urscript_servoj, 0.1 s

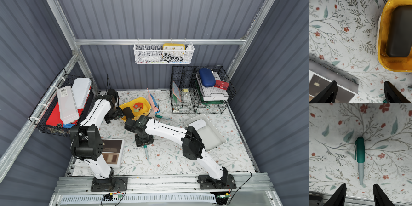R joints 64 135 124 -79 0 52, 202 107 84, -1 0 -100, 21 -98 0, 40. L joints -2 100 84 -65 -6 -32, 357 304 132, 15 8 -99, 51 -86 1, 73. Camera -123 55 895, 63 -1 -78, -2 -100 0
servoj([1.1106, 2.3485, 2.1678, -1.3844, 0.0058, 0.9012]) # right
rq_move(140) # right
servoj([-0.0433, 1.7534, 1.4737, -1.1366, -0.1111, -0.5566]) # left
rq_move(47) # left

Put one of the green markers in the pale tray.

servoj([1.1086, 2.3571, 2.1936, -1.4295, -0.0091, 0.8740]) # right
rq_move(142) # right
servoj([-0.0452, 1.7611, 1.4719, -1.1340, -0.1110, -0.5562]) # left
rq_move(49) # left
